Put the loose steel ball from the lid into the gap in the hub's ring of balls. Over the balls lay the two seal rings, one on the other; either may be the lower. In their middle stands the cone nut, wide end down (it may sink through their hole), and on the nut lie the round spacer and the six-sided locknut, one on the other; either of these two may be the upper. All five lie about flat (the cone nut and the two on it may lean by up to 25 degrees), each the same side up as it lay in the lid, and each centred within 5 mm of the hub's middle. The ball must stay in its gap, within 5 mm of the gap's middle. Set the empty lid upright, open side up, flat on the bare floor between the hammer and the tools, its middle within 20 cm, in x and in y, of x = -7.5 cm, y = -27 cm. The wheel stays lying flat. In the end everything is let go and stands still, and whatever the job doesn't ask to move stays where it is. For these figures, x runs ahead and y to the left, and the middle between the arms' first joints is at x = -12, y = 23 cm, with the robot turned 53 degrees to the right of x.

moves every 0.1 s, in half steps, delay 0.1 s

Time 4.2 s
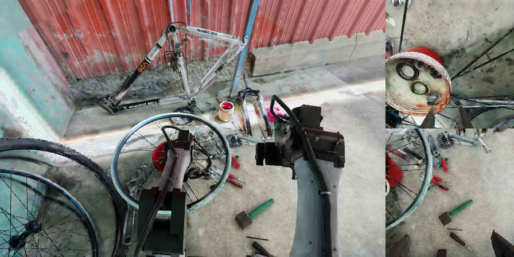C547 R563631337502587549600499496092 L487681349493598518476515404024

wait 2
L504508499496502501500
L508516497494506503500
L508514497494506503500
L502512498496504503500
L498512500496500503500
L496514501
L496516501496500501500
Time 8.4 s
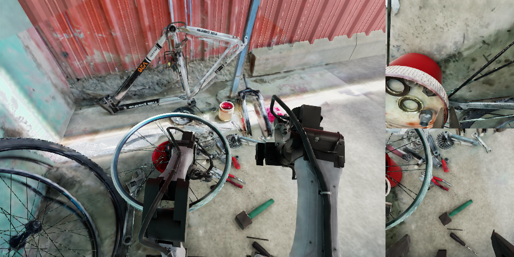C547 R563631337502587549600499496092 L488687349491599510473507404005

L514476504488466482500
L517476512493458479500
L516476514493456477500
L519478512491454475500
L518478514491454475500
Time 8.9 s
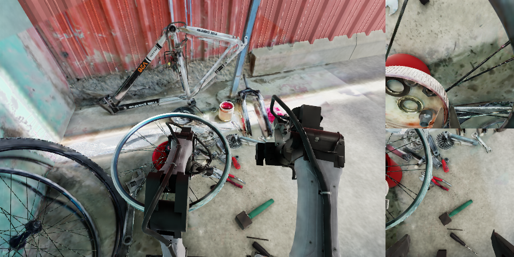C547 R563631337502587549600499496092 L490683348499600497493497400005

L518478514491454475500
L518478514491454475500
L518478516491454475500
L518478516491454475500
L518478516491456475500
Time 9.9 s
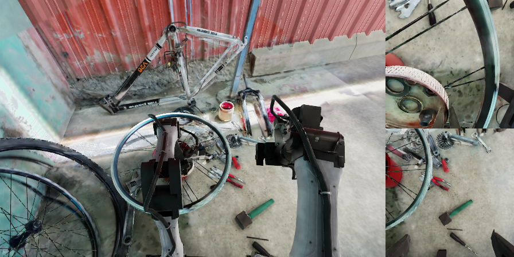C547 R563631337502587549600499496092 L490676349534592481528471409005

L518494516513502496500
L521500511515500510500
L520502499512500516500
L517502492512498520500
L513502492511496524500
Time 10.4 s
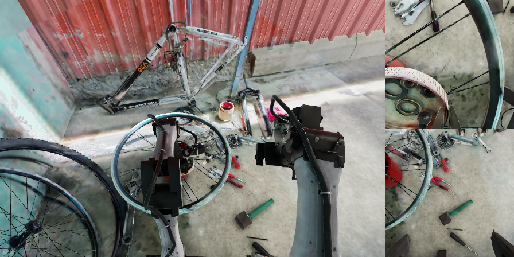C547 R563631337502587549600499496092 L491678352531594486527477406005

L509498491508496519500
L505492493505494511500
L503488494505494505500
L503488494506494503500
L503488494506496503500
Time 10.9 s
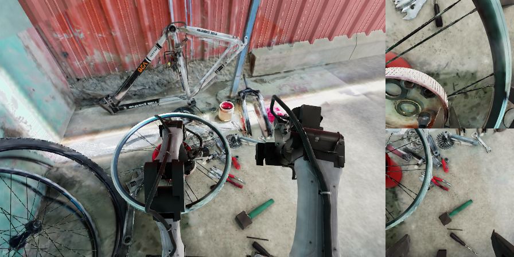C547 R563631337502587549600499496092 L492680351524596488529481406005

L503488494
L502488498
L504490501
L504496501
hold
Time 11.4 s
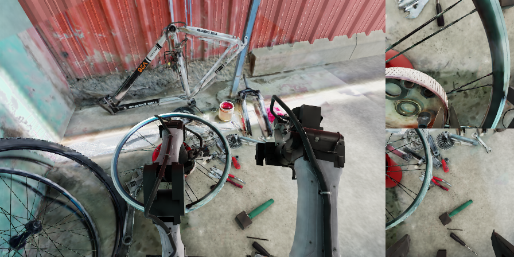C547 R563631337502587549600499496092 L493678351523597490531483406005

hold
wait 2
L504500501494492497500
L508500499489482493500
L504492502486484480500
L499484506486490468500
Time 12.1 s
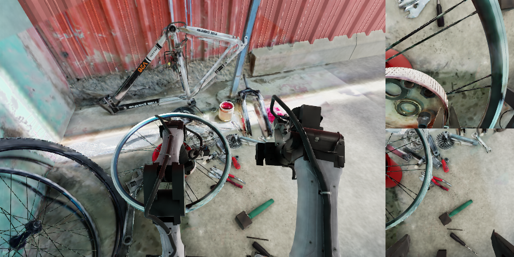C547 R563631337502587549600499496092 L494678349525596488535479408005

L492480517487496458500
L487484521490500452500
L499502520497504473500
L510512519505504495500
L512516516507502509500
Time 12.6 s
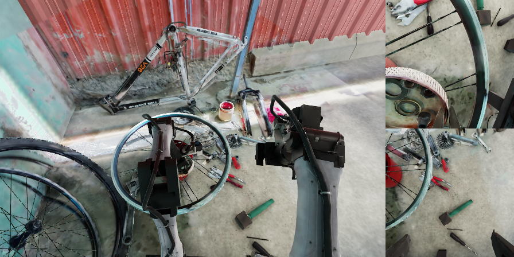C547 R563631337502587549600499496092 L491674350541590484533469411005

L513518506504502517500
L509518495501498522500
L503514494503496525500
L499508494501496520500
L495506495500496514500
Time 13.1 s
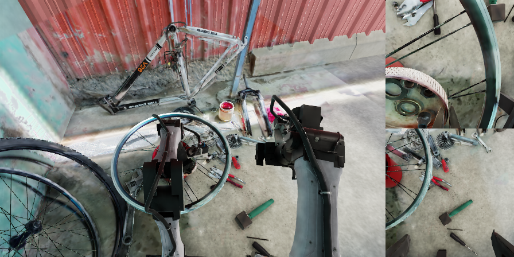C547 R563631337502587549600499496092 L495678351530595487535477409005

L492504499499496508500
L494502499
L496502499
hold
hold
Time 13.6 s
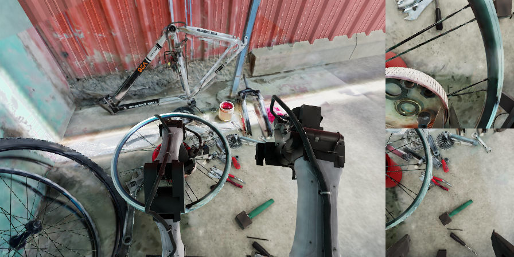C547 R563631337502587549600499496092 L494678351527596488537478410005

hold
hold
L494490499496502485500
L490480501492502469500
L487474508492504455500
L485476524495504447500
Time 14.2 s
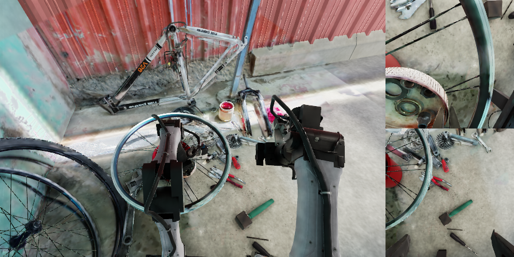C547 R563631337502587549600499496092 L492675349535592483536470412005

L499498522500506470500
L511510522507506491500
L516512516509504507500
L518516504506502515500
L515514496503498521500
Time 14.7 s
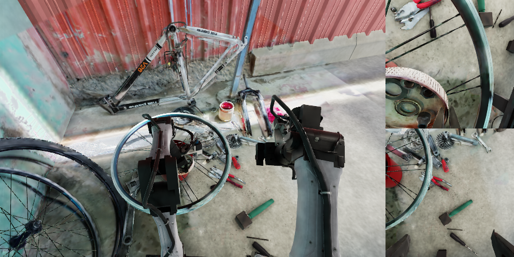C547 R563631337502587549600499496092 L492676351541590484532470410005

L509510495505496525500
L502506496503496521500
L497504496500496512500
L494502497499496506500
L496502499
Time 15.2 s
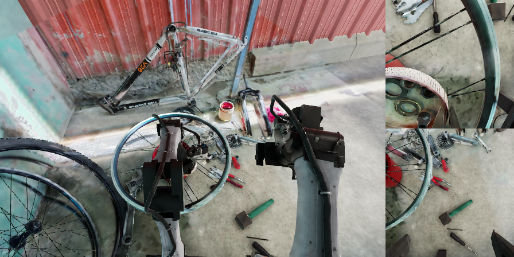C547 R563631337502587549600499496092 L494678351531594486536475410005

hold
hold
hold
hold
L504498501500490500500
L508500503500482500500
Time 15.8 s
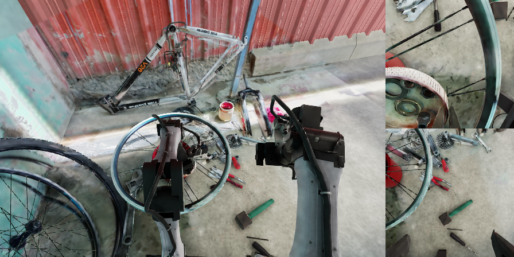C547 R563631337502587549600499496092 L493678351530594487537476410005

L502490500496484485500
L496480499492490469500
L492474503492498455500
L486472516496500449500
L501494522504504470500
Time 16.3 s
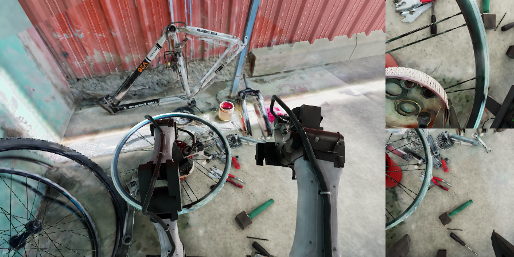C547 R563631337502587549600499496092 L491673349544588485541466415005

L514512520507506493500
L518516516505504507500
L520518504500502514500
L514518498499500522500
L509516495501498526500
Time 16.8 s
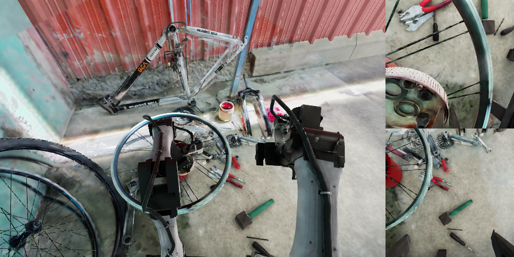C547 R563631337502587549600499496092 L494676352542590488539470413005

L503508494499496520500
L499504496498496512500
L496504499499496506500
L498504500
hold
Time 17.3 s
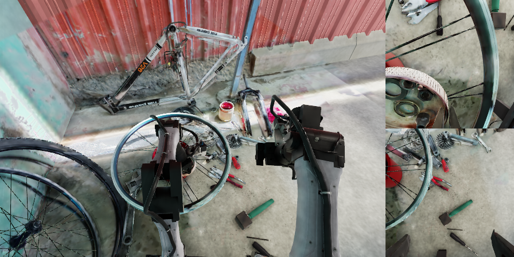C547 R563631337502587549600499496092 L494677351534593489543474414005

hold
hold
hold
L496492499498502486500
L492482501496502471500
L487476504495504459500
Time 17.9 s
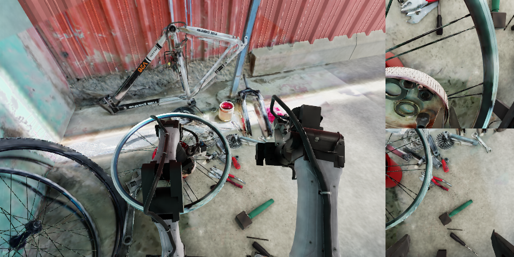C547 R563631337502587549600499496092 L494676349537592486542470414005

L482476518498504453500
L495498522501504474500
L509512521507504495500
L514516518507502509500
L515518506502500516500
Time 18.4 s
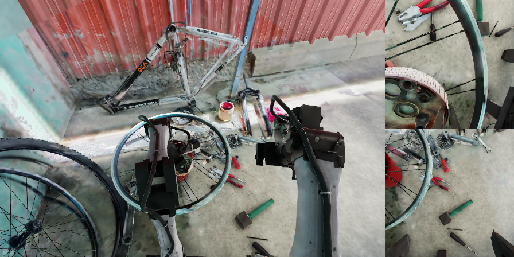C547 R563631337502587549600499496092 L492674351547587488538467413005

L511516495499498522500
L504512497501496524500
L501508496501496520500
L496506498498496512500
L492504497497496506500
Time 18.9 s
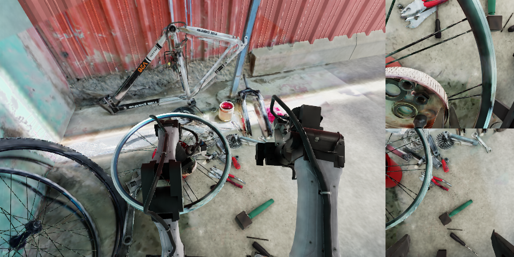C547 R563631337502587549600499496092 L495677351536593489541474413005

L494504499
L496504499
L496502499
hold
hold
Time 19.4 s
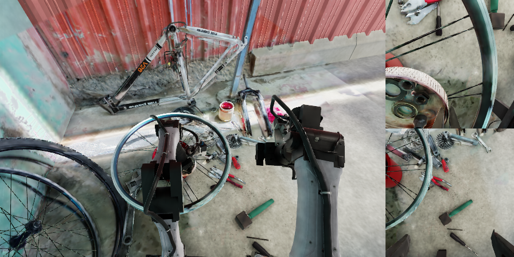C547 R563631337502587549600499496092 L494677351535593489543474413005

L504514501506498515500
L508524499512498530500
L509528493515496540500
L507526491515494542500
L495518493510492534500
L489518495508490531500
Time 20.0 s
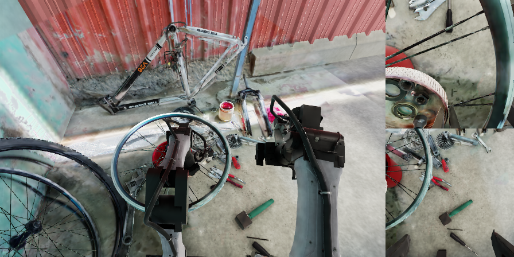C547 R563631337502587549600499496092 L497683351516599499546492411005

L488518500509492527500
L492516499509494525500
L492514499507494523500
L492512501507496521500
L492512501506496517500
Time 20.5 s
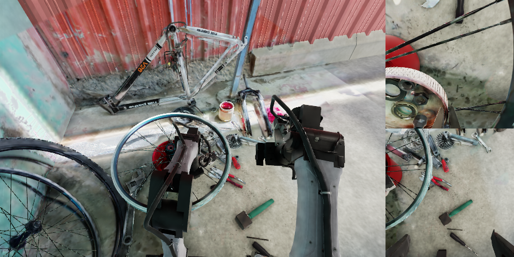C547 R563631337502587549600499496092 L497686351502600505548504413005

L492514501506496515500
L492512501502496512500
L494508499501498508500
L494506499499498506500
L496506499
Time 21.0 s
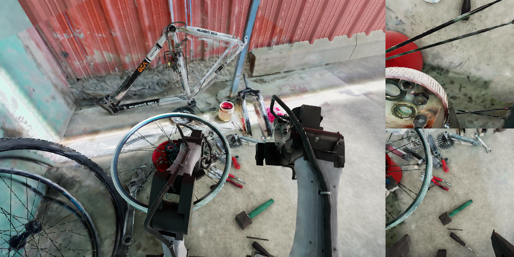C547 R563631337502587549600499496092 L497687351497600508549508413005

L496504499
L496504499
L498504500
L500504500
L500504500
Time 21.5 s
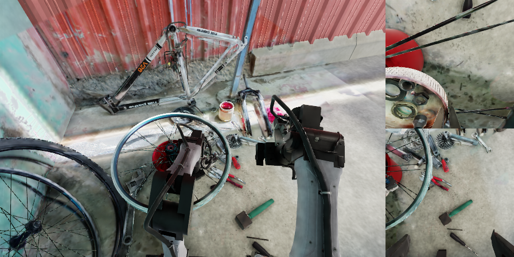C547 R563631337502587549600499496092 L496687351496600508550509414005

L500504500
L500504500
L500504500
L500504500
L500504500
L500504500
L500504500
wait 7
L500502500500500500514
L500502500500500500507
hold
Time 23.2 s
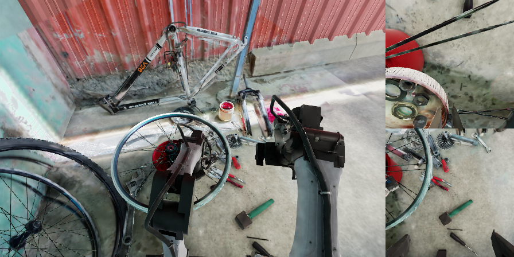C547 R563631337502587549600499496092 L496688351495600507550509414015

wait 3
L500496500
L500490498
L502482498504500499500
L502468498508500497500
L504454499515500496500
L502456502515484496507
L501464506513468494507
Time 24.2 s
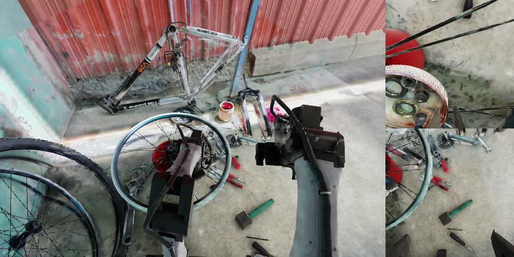C547 R563631337502587549600499496092 L496685351496599511551512415015

L501478510511456493505
L502480516511448493500
L501480520513446494500
L501480526513444492500
L502478531515444492500
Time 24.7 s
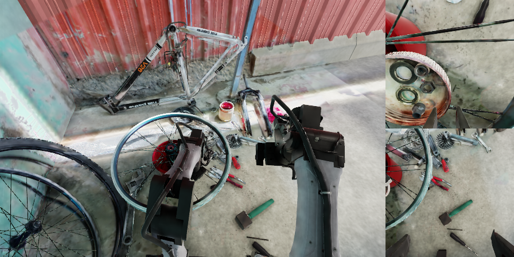C547 R563631337502587549600499496092 L496685351496599513573512433019

L502478533515442492500
L501478536515442494500
L501480538513442494500
L499486536511450493500
L500492532509456495500
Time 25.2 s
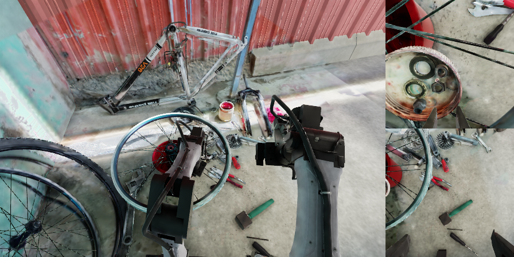C547 R563631337502587549600499496092 L495684354494599516592511462019

L498496528506470497500
L499500526506482499500
L499496524506490501500
L497498522504494502500
L497502522
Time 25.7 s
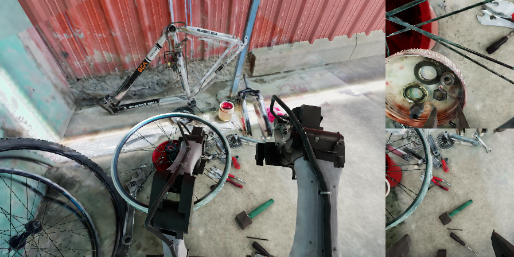C547 R563631337502587549600499496092 L495686356493599515596510473019

L499500522
L499496520
L500492518
L500492516
L500492516
L500492516
L500492516
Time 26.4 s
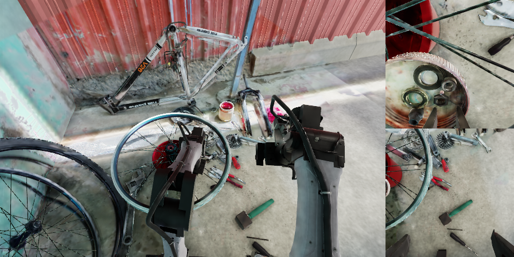C547 R563631337502587549600499496092 L495687357493599515596511474019

L500492512
L499494508
L499496504
hold
hold
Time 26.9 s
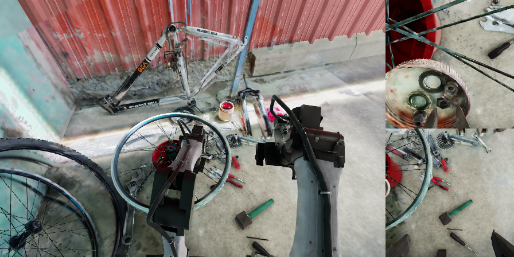C547 R563631337502587549600499496092 L495686358492598517596512474019

hold
L496502499496510501500
L492504501496520503500
L494508499494520503500
L494510497494516503500
L494512497494510501500
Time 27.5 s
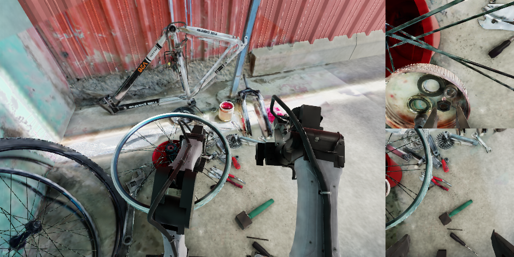C547 R563631337502587549600499496092 L495687359492598516594513468019

L494512497494506501500
L494510497496504499500
L494508497
L494506497
L494506497
L494506497
L494506497
L494506497
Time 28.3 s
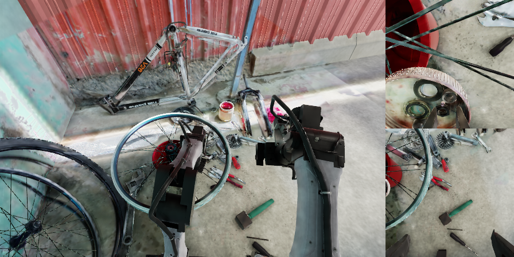C547 R563631337502587549600499496092 L495688359492599515593513466019

L494506497
L494506497
L494506497
L496506498498500502495
L496506498498500502495
